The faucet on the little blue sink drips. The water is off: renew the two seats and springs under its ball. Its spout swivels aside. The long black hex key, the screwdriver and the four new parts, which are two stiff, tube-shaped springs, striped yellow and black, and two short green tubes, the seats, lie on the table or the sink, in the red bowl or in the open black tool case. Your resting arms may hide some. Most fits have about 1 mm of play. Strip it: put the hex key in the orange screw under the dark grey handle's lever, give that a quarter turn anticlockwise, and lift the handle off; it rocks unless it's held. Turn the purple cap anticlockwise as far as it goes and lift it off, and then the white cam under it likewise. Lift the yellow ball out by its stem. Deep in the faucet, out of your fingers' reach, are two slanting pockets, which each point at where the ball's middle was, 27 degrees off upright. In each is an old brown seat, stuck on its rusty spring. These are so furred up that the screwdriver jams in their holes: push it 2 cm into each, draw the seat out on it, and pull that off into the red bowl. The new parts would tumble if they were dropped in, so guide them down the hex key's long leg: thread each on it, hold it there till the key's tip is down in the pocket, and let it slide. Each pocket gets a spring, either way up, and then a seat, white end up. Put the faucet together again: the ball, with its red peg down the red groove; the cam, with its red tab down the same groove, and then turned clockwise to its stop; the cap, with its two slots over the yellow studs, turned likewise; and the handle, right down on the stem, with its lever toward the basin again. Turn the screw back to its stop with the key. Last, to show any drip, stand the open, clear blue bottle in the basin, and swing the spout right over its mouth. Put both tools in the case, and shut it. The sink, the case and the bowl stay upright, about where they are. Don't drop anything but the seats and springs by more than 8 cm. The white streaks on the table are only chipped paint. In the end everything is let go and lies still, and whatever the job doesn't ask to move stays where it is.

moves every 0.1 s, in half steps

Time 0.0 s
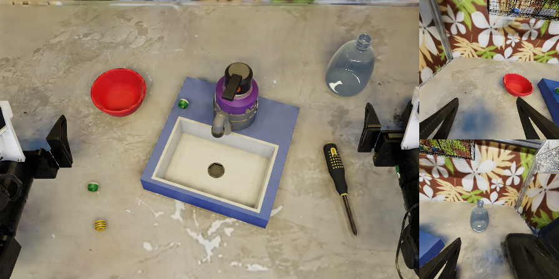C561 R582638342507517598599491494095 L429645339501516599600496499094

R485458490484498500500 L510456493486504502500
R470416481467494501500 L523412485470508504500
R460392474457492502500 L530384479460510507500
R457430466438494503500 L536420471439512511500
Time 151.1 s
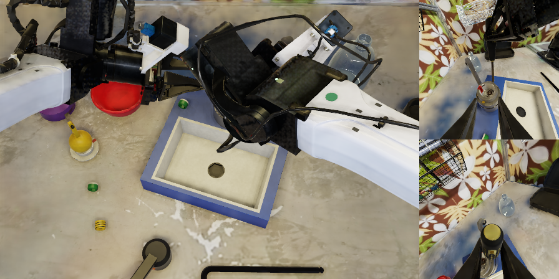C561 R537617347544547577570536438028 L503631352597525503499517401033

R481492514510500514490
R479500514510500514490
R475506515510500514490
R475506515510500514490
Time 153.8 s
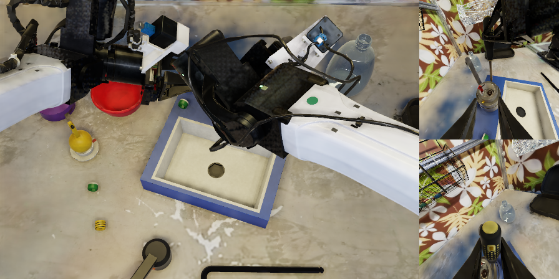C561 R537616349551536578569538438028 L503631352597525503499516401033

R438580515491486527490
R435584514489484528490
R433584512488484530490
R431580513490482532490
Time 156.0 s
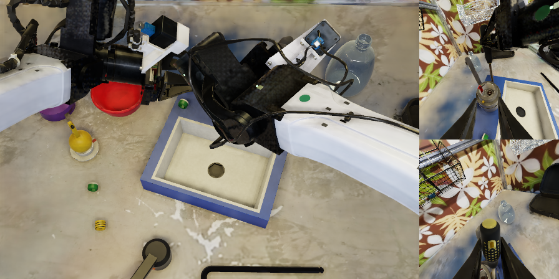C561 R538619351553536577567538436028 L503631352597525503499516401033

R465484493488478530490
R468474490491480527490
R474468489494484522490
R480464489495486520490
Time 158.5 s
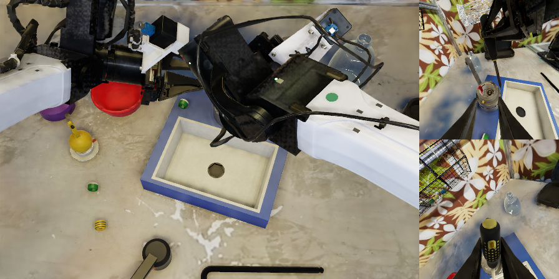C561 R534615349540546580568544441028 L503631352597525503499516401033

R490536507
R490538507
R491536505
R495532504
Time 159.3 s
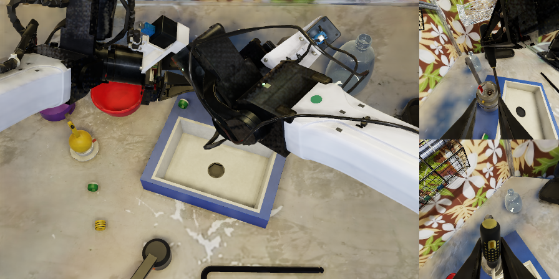C561 R532619350540546579567544441028 L503631352597525503499516401033

R501512502
hold
R502496499
R502496499
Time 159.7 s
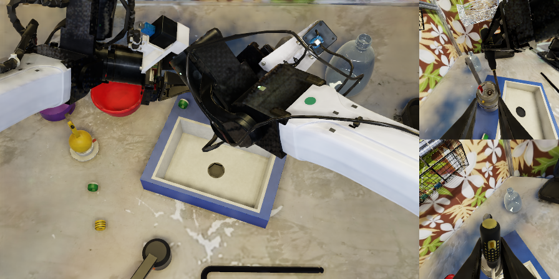C561 R532620350541545579567544440028 L503631352597525503499516401033

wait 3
R501504502
R497510503
R495512504
R493516504
R493520504
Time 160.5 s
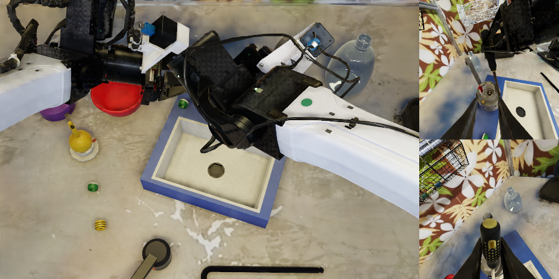C561 R531621350541545579567544441028 L503631352597525503499516401033

R493520504
R493520506
R491522507
R493522506
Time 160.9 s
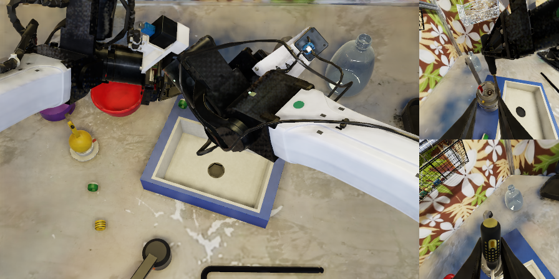C561 R530623350540545580567545441028 L503631352597525503499516401033

R493524506
R495524505
R495524505
R495526505
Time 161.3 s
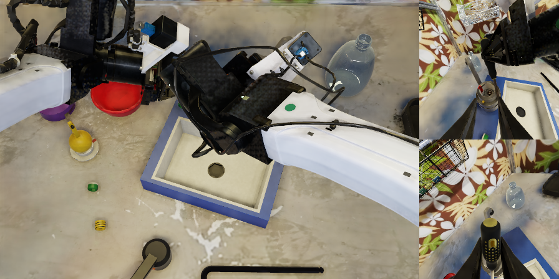C561 R528625351540545580567546441028 L503631352597525503499516401033

R495528505
R497528505
R497528505
R499528504
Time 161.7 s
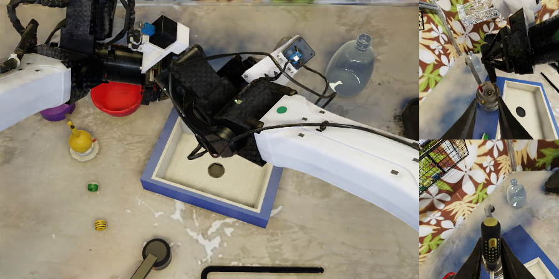C561 R526627351539544581567547442028 L503631352597525503499516401033

R499528504495500497490
R501526504495500495490
R505522503495500495490
R507522502495500495490
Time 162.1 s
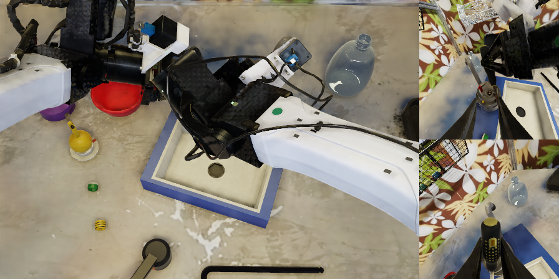C561 R525628351539544581566548442028 L503631352597525503499516401033

R507520502494500493490
R509520502492500494490
R509518502492500494490
R509518502492500494490
R509518502492500494490
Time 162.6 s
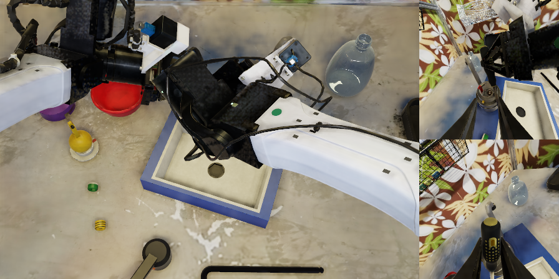C561 R525629352539544581566548442028 L503631352597525503499516401033

R518498503493500496490
R526476505493500498490
R530464502493500498490
R532454497
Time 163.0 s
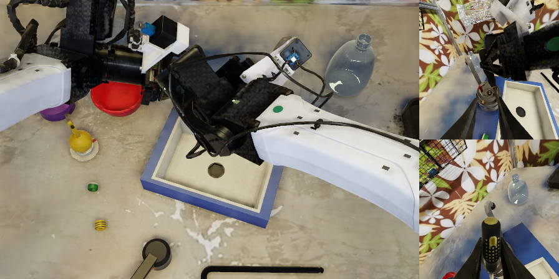C561 R526630352538546580566547441027 L503631352597525503499516401033

R536442494
R539432491
R541416491
R538400487507500502490
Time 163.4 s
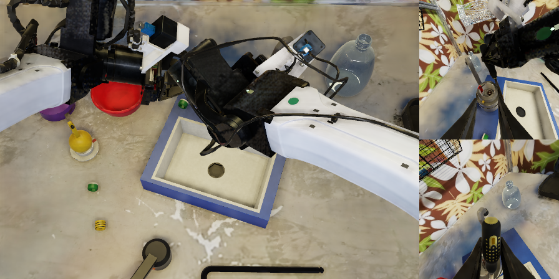C561 R532628351542549576568539438028 L503631352597525503499516401033

R529388486510500507490
R520384482513498509490
R518388483513498509490
R522396481512498507490
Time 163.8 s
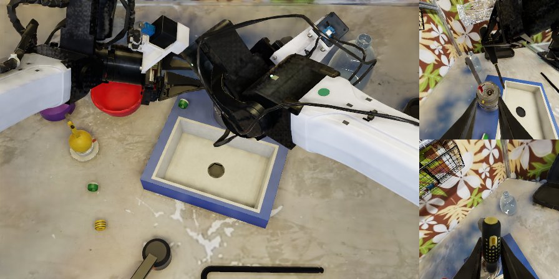C561 R537619350543548576568538437028 L503631352597525503499516401033

R515414486512498507490
R507426490513498509490
R500436492513498511490
R496442495513498511490
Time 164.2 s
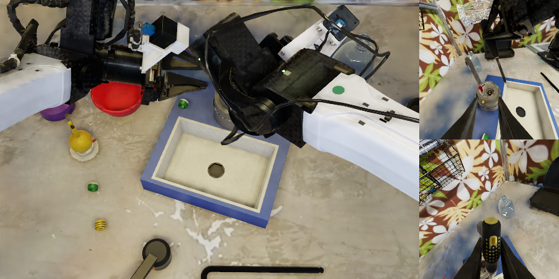C561 R538616349544548576569537437028 L503631352597525503499516401033

R496440495514498513490
R495440495514498513490
R496446495513498511490
R497462497508498508490
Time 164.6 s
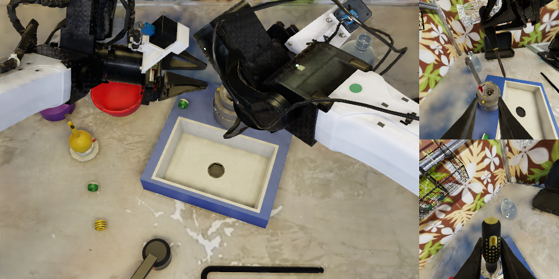C561 R539609349542546579567543439028 L503631352597525503499516401033

R498488499
R494502502
R494508502
R494508502
R494508502
R494508502
R494508502
R494508502
R496508501
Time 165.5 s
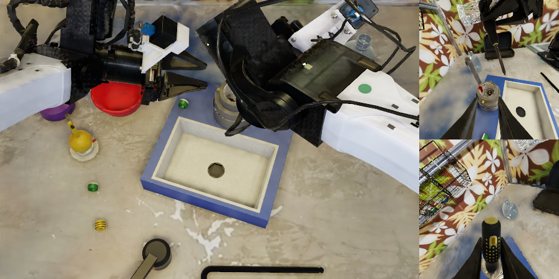C561 R539608349541545579566545440028 L503631352597525503499516401033

R496508501
R498506501
R498506501
hold
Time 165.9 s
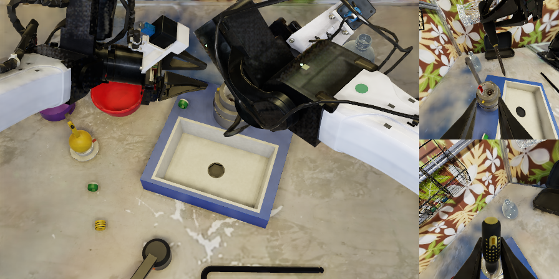C561 R539608349541545579567544440028 L503631352597525503499516401033

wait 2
R499496496512500492490 L514512505497510503500
R498490494523502485490 L528522511493518504500
R504482493533504478490 L539532514489526505500
R513462494542506480490 L540540501485530504500
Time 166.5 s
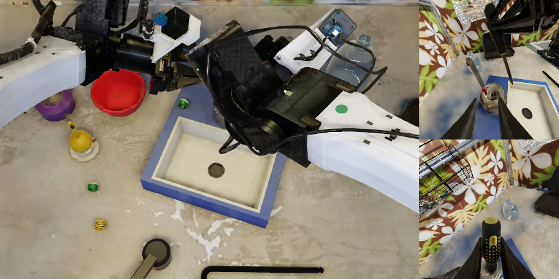C561 R537613348543537582572541444028 L508633357596527496492515401033

R520444497540508489490 L527534486485524504500
R520434497543510490490 L511520478488516501500
R516434498547510489490 L501506475492510500500
R511456495544508486490 L500498484495508497500
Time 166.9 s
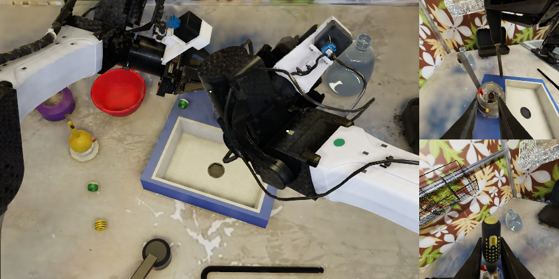C561 R538611348546518587576542450028 L510637356595529489485510402033

R505468496540506489490 L501494489497506497500
R499462498534506497490 L502494491499506496500
R496472501526504503490 L502498491497504497500
R498480499516502506490 L502500493
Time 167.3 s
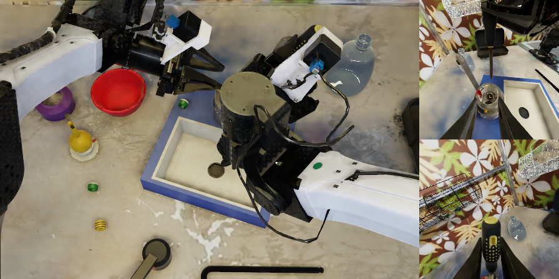C561 R538609348549504587578544454028 L510636355595528487484510402033

R498488499510500506490 L503502495
R496502499507500504490 L501502498
R492514502 L501504498
R492514502
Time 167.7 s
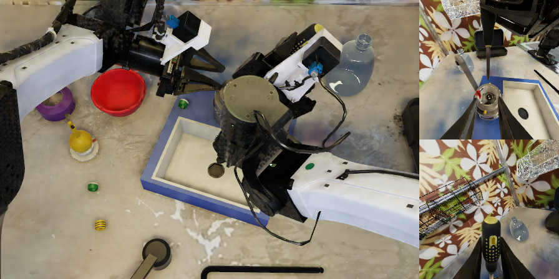C561 R537609348550502587576547455028 L510636355595528486483509402033

R496508501
hold
hold
hold
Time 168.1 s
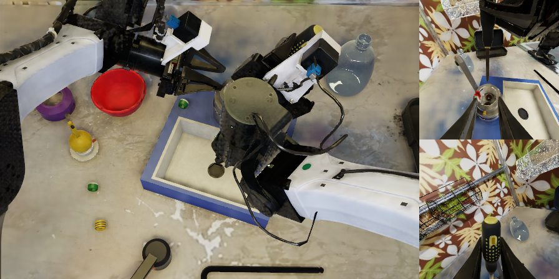C561 R537609348550502586576548455028 L510636354595528486483509402033

hold
hold
hold
hold
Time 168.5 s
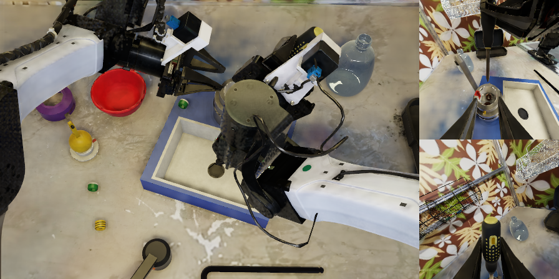C561 R537610348550502586576547455027 L510637354595528486483509402033

hold
hold
hold
hold
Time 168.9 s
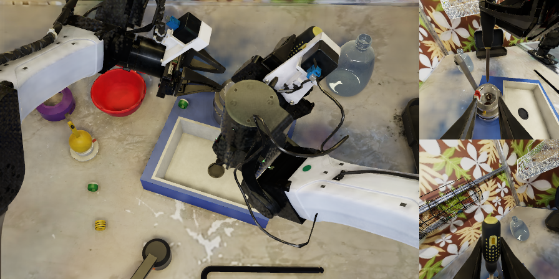C561 R537610348549502587576547456027 L510637354595528486483509402033

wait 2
R496508501
R492518502
R488526503
R485534504
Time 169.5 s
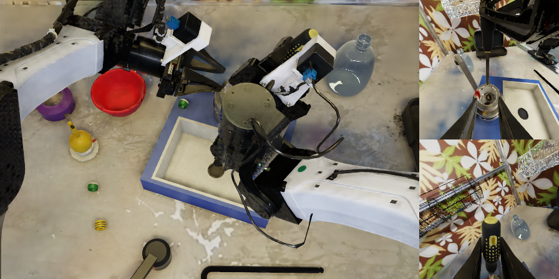C561 R535612349549502587576547456027 L510637354595528486483509402033

R487530504
R488526503
R492518502
R494516502
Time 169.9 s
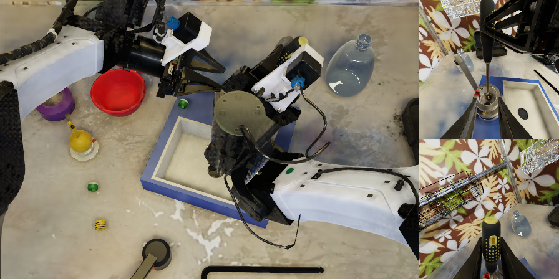C561 R533616350548502588577546457027 L510637354595528486483509402033

R494514502
R494516502
R494514502
R496508501
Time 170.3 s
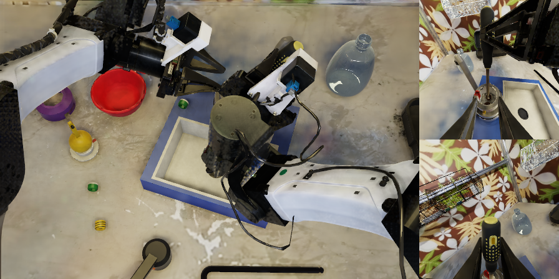C561 R532619350548502588577546457027 L510637354595528486483509402033

hold
hold
hold
R498504501
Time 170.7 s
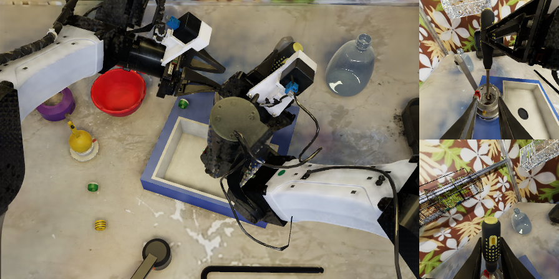C561 R532619350548502588577547457027 L510637354595528486483509402033

R494508502
R492508502
R490508503
R493508504
